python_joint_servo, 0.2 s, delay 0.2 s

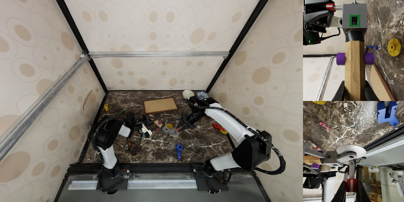R joints 19 89 76 -80 -40 78, 207 -115 197, -25 61 -75, -88 -46 -8, 15. L joints -21 108 31 71 59 96, 298 37 141, 17 -98 -5, -1 5 -100, 28. Camera -55 64 799, 63 -1 -77, -1 -100 0
right.servo_j([0.336, 1.551, 1.332, -1.403, -0.704, 1.361])
right.gripper.move(0.015)
left.servo_j([-0.362, 1.882, 0.537, 1.236, 1.030, 1.671])
left.gripper.move(0.028)

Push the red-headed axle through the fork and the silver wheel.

right.servo_j([0.331, 1.563, 1.330, -1.402, -0.703, 1.355])
right.gripper.move(0.000)
left.gripper.move(0.000)
